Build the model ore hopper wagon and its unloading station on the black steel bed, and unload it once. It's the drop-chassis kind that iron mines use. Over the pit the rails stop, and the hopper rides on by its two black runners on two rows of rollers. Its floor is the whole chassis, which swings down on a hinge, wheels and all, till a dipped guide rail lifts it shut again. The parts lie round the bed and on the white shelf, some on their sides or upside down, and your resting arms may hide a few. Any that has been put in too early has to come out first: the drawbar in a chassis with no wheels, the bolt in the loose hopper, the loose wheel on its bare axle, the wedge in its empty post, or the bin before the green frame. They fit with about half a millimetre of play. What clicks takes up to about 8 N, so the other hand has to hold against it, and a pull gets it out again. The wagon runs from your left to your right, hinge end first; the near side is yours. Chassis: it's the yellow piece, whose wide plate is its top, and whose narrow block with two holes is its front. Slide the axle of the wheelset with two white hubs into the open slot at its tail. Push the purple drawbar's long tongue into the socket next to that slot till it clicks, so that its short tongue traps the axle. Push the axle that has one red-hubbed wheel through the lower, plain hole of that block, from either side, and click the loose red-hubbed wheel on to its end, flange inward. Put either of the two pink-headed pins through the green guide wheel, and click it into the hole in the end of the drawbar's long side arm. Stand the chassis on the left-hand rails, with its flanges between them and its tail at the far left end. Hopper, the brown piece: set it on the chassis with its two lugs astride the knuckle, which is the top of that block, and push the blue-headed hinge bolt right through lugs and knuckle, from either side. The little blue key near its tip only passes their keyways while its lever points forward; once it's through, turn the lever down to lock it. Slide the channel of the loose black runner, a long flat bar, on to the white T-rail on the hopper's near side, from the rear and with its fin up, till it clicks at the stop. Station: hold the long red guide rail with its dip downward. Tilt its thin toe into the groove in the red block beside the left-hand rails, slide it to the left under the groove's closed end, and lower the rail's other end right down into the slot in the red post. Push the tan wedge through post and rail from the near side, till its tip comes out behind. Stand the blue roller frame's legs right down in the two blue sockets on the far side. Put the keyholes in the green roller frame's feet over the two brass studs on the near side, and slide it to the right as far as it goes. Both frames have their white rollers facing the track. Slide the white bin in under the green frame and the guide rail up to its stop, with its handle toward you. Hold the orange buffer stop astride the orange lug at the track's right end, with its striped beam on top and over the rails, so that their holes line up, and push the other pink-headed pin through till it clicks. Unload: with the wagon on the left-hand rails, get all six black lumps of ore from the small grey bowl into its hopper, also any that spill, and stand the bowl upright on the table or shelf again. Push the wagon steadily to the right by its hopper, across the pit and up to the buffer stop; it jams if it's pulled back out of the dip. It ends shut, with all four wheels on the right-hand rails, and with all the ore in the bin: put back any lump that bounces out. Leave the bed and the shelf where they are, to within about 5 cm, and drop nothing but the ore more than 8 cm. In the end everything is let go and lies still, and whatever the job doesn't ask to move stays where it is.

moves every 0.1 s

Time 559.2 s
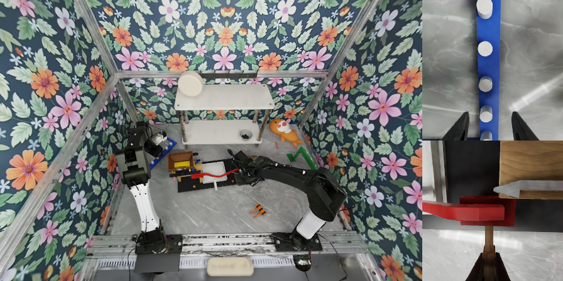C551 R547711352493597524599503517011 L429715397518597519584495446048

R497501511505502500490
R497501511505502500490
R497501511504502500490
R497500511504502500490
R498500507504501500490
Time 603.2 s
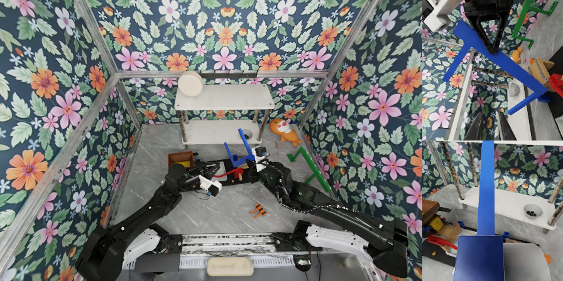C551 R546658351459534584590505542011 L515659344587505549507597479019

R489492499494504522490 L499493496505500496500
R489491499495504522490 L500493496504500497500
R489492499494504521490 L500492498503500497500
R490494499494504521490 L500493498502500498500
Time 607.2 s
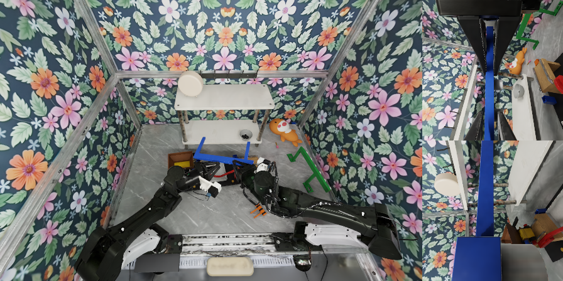C551 R530654346450519585510598483011 L515657343587501550510598482019

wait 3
L501499502500498500500
L502499504500496500500
L503498504500496500500
L505498503501496500500
L505496502501497500500
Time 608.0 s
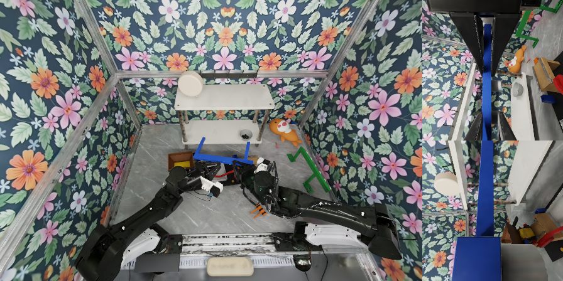C551 R530654346450519584510598483011 L517658344585502552509598481018

L506494502501497500500
L506492501
L507491501
L508492501502499499500
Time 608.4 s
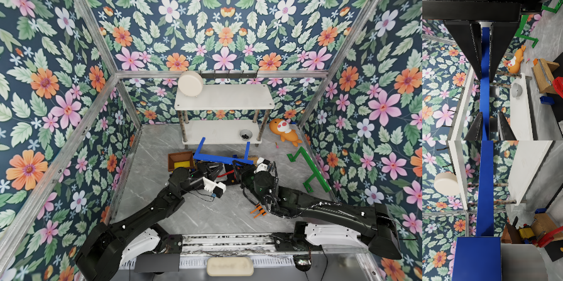C551 R530654346450519584510598483011 L519659343585503553509598481018

L508493501
L507492502
L506488503503500498500
L506486504504500498500
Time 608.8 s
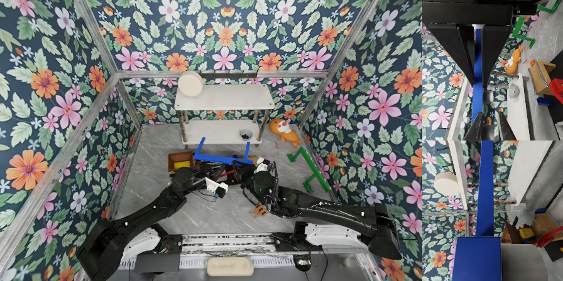C551 R530654346450519585510598483011 L521660343585505553508597479018

L506486504504500498500
L507486504504500497500
L507486504504499497500
L507486505505499497500
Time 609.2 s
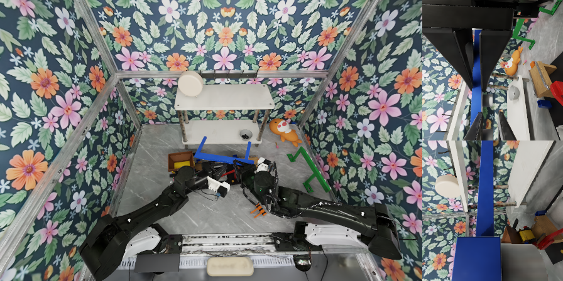C551 R531654347452519586510598484011 L523660344585505552507597479018

R498500499 L506485506504499497500
R498500499 L502486509504498497500
R497500498 L499486511504497498500
R496500497 L499486509504498498500
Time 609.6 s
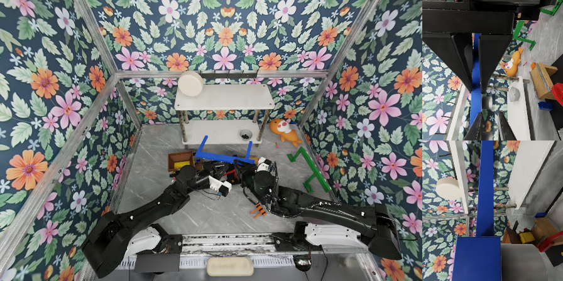C551 R532654348453519586510598484011 L524660345586505551507597479018

R495500496 L499486507504498498500
R495500496 L499487507504498498500
R495500496 L498487507504498498500
R496500497 L498487507504498498500
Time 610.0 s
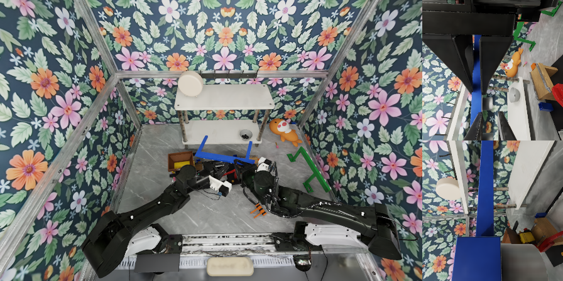C551 R532654348453519586510598484011 L524660345586505551507597479018

R496500497 L498487507504497498500
R496500497 L498487507504497498500
R496500497 L497489507504497498500
R496501497 L497491506503497498500
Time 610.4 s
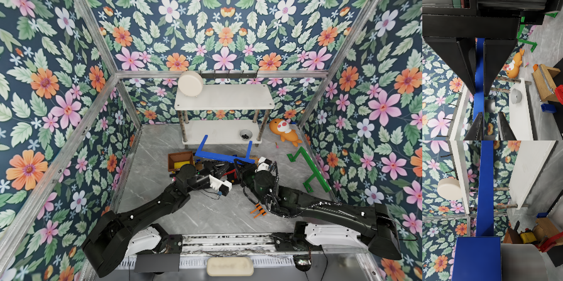C551 R532654348453518587509598484011 L525659345586504550507598480018

R496502496 L497493506503497498500
R496502496 L497493506503497498500
R496502496 L497493505503497498500
R496502496499497499490 L497493505502497498500
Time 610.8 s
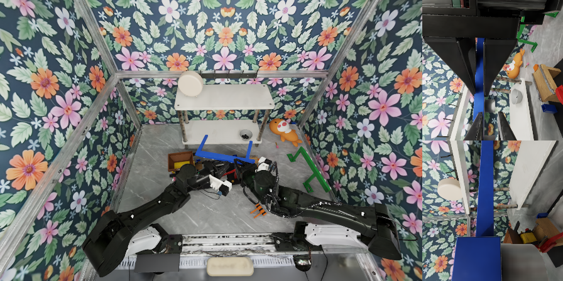C551 R532653348453518587509598484011 L525659345587503550508598480018

R496502496499497499490 L496493505502496498500
R496502496499497499490 L496493505502496498500
R496502496499497499490 L497493505502497498500
R496502496499497499490 L497494505502497498500
R496502496499497499490 L497494505502497499500
R496502496499497499490 L497494505502497499500
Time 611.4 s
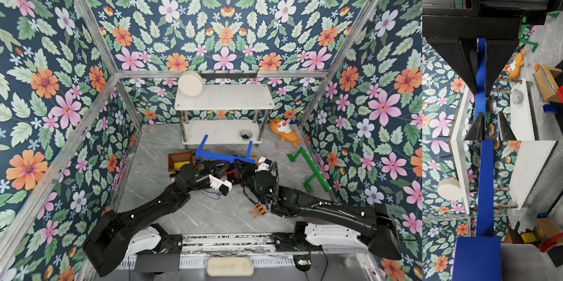C551 R532653348453518587508598484011 L525658345587503550508598481018

R496503496499497498490 L497495505502497499500
R496503496499497498490 L497495505501497499500
R496502496499497498490 L497495505501497499500
R496503496499498498490 L497496505501497499500
R496503496499497498490 L497496505501497499500
R496503496499497498490 L497496504501497499500
R496503496499497498490 L497496504501497499500
R496503496499498498490 L497496505501497499500
R496503496499497498490 L497496505501497499500
R496503496499497498490 L497496504501497499500
R496503496499497498490 L497497504501497499500
R496503496499497498490 L497497504501497499500
R496503496499498498490 L497497504501497499500
R496503496499498498490 L497497504501497499500
R496503496499498498490 L497498505500497499500
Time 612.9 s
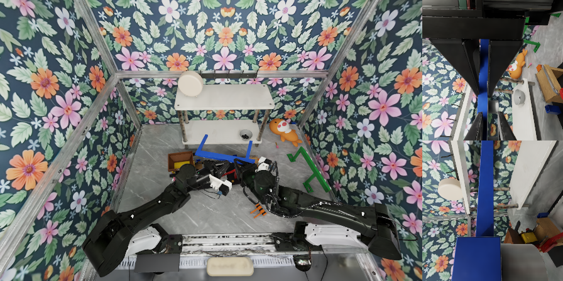C551 R532653348453518587508598484011 L525657345587501550509598482018

R496503496499498498490 L497498504500497500500
R497504496499498498490 L497499504500497500500
R497504497499498498490 L497499504500497500500
R496504496499498498490 L497499504500497500500
R496504496499498498490 L497499504500497500481
R497504496499498498490 L497499504500497500481
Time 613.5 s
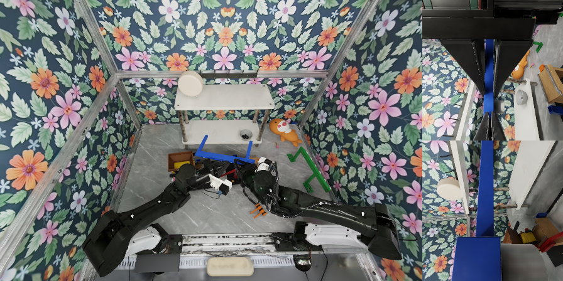C551 R532654348453519587509598484011 L525656345586500550510598483003

R496502497 L497503504499497501495
R496501497 L497505503498497501500
R496501497 L497506503498497501500
R496501497 L497505503498497501500
R496501497 L497505503498497501500
R496501497 L497506503498497501500
R496501497 L497505503498497501500
R496501497 L497505503498497501500
R496501497 L497505503498497501500
R496501497 L497505503498497501500
R496501497 L497506503498497501500
R496501497 L497506503498497501500
R496501497 L497506503498497501500
R496501497 L497506503498497501518
R496501497 L497506503498497501518
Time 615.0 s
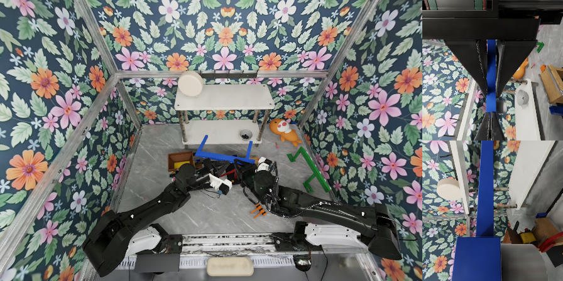C551 R531654347452519585509598484011 L524656346586500552510598484010

R496502497 L492510498496499503513
R504501503 L492513488496503503500
R505501505500503499490 L494515479495508504500
R507501505500504499490 L495515480496507503500
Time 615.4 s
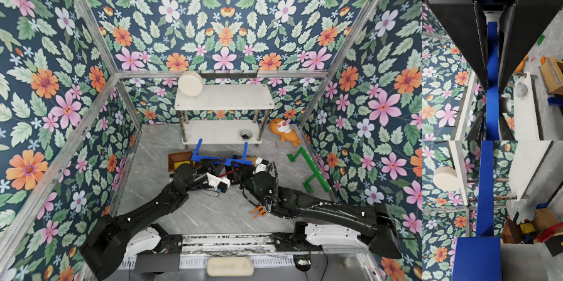C551 R528654345446519582510598483011 L521656347583502555510598482017

R509501507501506499490 L489510480498506501500
R511501508501507498490 L483504481501503499500
R511501508501507498490 L486504482500503499500
R511502508501507498490 L494504483500505500500
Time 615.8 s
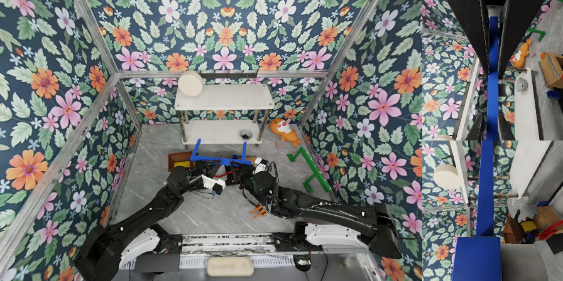C551 R528653345446519582509598483011 L516655346582501558511598484017

R511504508500507498490 L501505485499507500500
R510504506500506497490 L503506485499507500500
R507504504500504498490 L504506484500508500500
R505504503 L505505483500508500500
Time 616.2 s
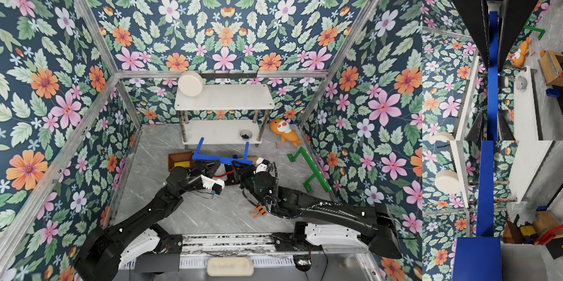C551 R530654346449519584510598483011 L515656345581501559511598483017

R503503502 L505504485500508500500
R501501501 L506503487500507500500
R498499500 L506506491499506501500
R496497499501498502490 L505510495497504502500
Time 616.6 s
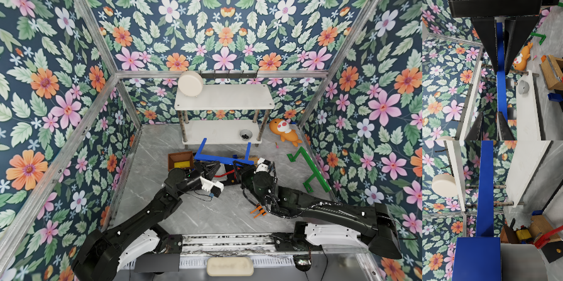C551 R531655346452521585512598483011 L516655343583498555512598485017

R496496499501498503490 L503509498497502502500
R496496499501498503490 L502508500498501502500
R496496499501498503490 L501507501
R497497499501498502490 L501507501
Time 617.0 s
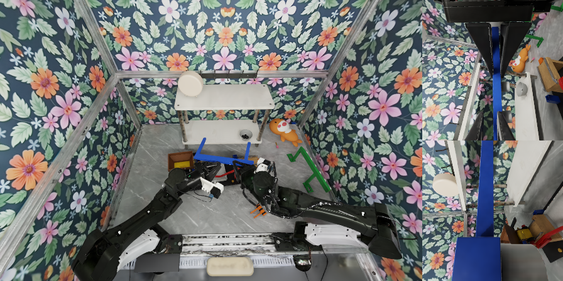C551 R531655346451520585511598483011 L516655342584499554511598484017

R497498499 L500505501
R498499499 L500504501
R499499500 L500504501
L500502501
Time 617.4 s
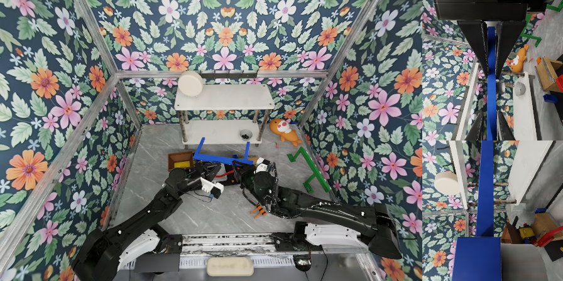C551 R530654346450519584510598484011 L516656342584501553510598483017

hold
hold
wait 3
L502499500
L505499500500500499500
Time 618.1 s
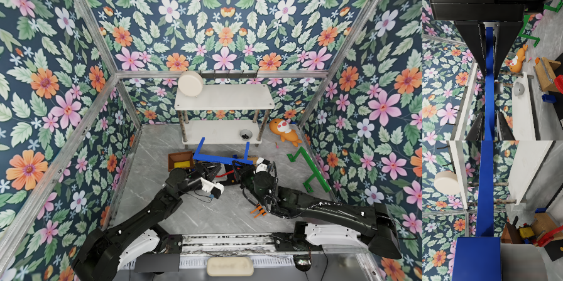C551 R530654346450519584511598484011 L517657342585501553509598482017

L506498501
L506497502
L505493503
L505490503502500497500
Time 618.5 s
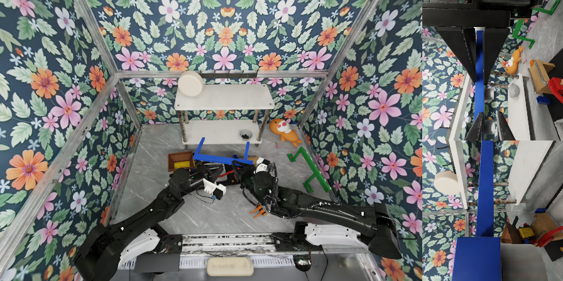C551 R530654346450519584511598484011 L519660342585505552507598480017

L505487505503500497500
L506484505503500496500
L506482505504500496500
L507478505505500495500
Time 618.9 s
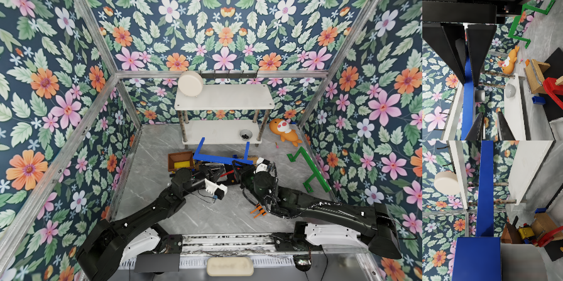C551 R530654346450519584511598484011 L520663342585507552506597477017

L507475506505499495500
L507474506506499494500
L506474507506499494500
L506476507505499495500
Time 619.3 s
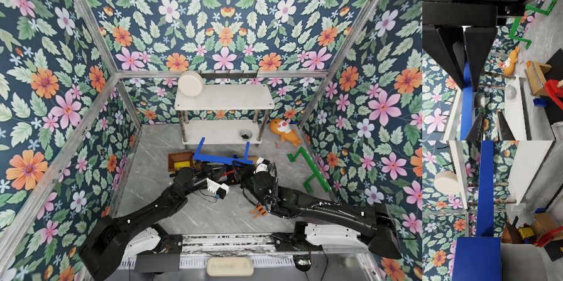C551 R530654346450519584511598484011 L522663343585507551506597478017

L506475507505499495500
L507474507505499495500
L504477509505499495500
L501478511505499495500
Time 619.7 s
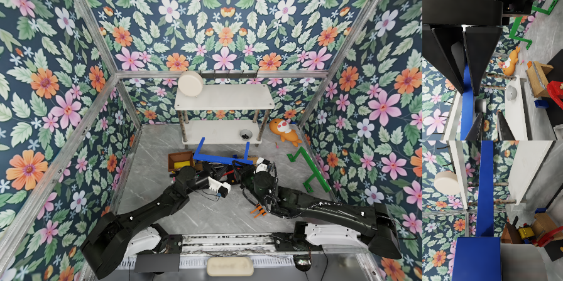C551 R530654346450519584511598484011 L524662344585507551505597478017

L500478509505499495500
L500476507505499495500
L500475505506499494500
L500475505506499494500
L500475505506499494500
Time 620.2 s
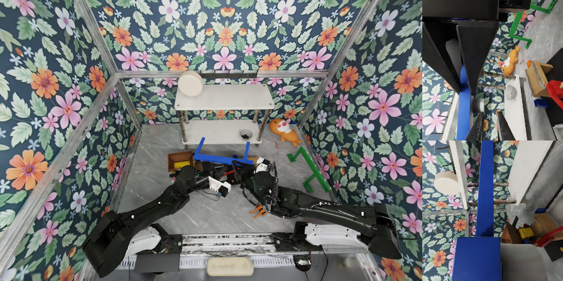C551 R530654346450519584511598484011 L524663345585507552505597477017

L500475505506499494500
L500476504505500495500
L500478504505500495500
R499503498 L500481503504500496500
